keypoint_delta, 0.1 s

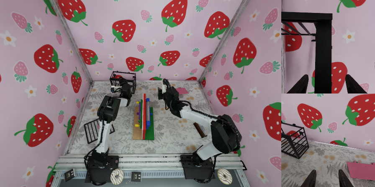R 154 632 559, -21 24 95, 97 -3 23, 35. L -168 711 716, -40 -1 91, 0 -100 -2, 59. Camera 878, 0 78 62, 100 0 0

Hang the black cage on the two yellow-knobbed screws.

R500500500504500501496500499 L496505509501497500501506499
